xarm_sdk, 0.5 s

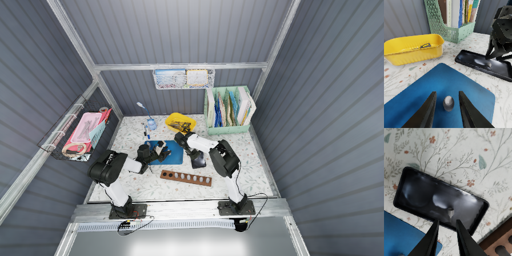R 318 -85 53, 18 -25 -95, -85 -53 -2, 30. L 359 104 63, 60 -73 -34, -77 -63 -1, 41. Camera -130 -60 892, 63 -1 -77, -3 -100 -1
right.set_servo_cartesian([317.9, -85.4, 53.3, -178.8, -18.0, -58.6])
right.set_gripper_position(270)
left.set_servo_cartesian([358.8, 104.2, 62.6, -178.2, -70.1, -52.5])
left.set_gripper_position(378)

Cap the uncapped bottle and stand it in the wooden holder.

right.set_servo_cartesian([314.2, -88.7, 19.4, -180.2, -18.0, -58.2])
right.set_gripper_position(278)
left.set_servo_cartesian([354.7, 106.7, 34.3, -179.2, -69.7, -51.0])
left.set_gripper_position(376)
